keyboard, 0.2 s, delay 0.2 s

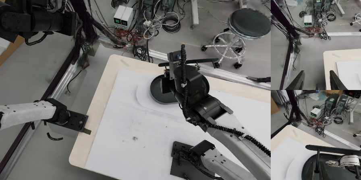R 125 517 275, -19 55 81, 97 -1 23, 9. L -213 389 404, 21 70 68, 94 3 -33, 44. Camera 704, 0 93 36, 100 0 0

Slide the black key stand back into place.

R> d1 s6 x5
